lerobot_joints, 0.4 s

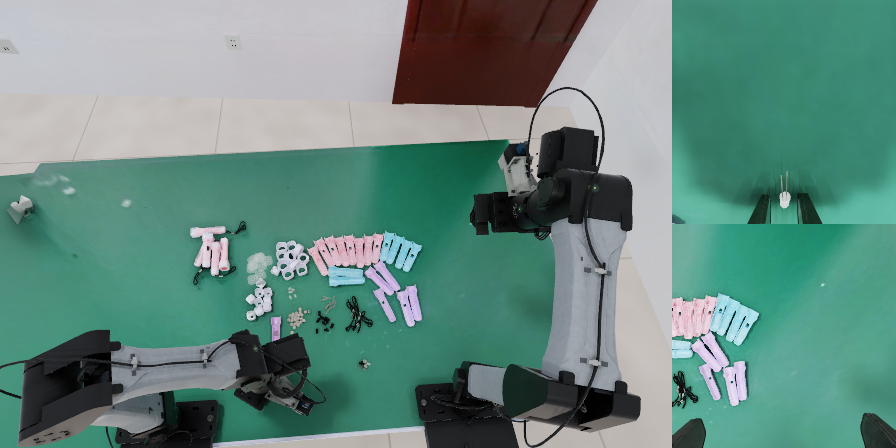R joints -14 77 98 -85 -7 -11, 270 -354 315, 45 1 -89, -1 -100 -2, 92. L joints -74 86 39 -44 0 47, 58 108 13, 0 1 -100, -85 52 0, 17. Camera -85 -31 900, 52 -3 -85, -7 -100 0
{"right_j1.pos": -13.8, "right_j2.pos": 76.7, "right_j3.pos": 98.0, "right_j4.pos": -85.1, "right_j5.pos": -7.1, "right_j6.pos": -11.4, "right_grip.pos": 100, "left_j1.pos": -74.1, "left_j2.pos": 85.5, "left_j3.pos": 39.0, "left_j4.pos": -44.1, "left_j5.pos": -0.3, "left_j6.pos": 47.1, "left_grip.pos": 18}

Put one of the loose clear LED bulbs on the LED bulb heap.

{"right_j1.pos": -13.8, "right_j2.pos": 76.7, "right_j3.pos": 98.0, "right_j4.pos": -85.1, "right_j5.pos": -7.1, "right_j6.pos": -11.4, "right_grip.pos": 100, "left_j1.pos": -73.6, "left_j2.pos": 81.8, "left_j3.pos": 39.3, "left_j4.pos": -44.1, "left_j5.pos": -0.4, "left_j6.pos": 46.3, "left_grip.pos": 0}
